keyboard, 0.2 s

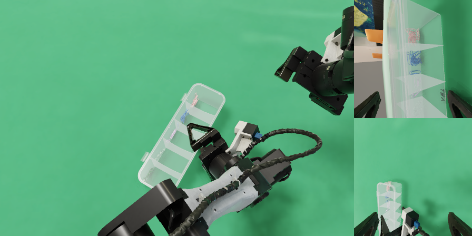R 242 605 347, -21 89 40, 84 38 -40, 92. L 50 753 287, -49 41 77, 36 90 -25, 93. Camera 807, 0 91 41, 100 0 0

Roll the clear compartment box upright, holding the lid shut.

L> d6 r24 s6 k3 l5
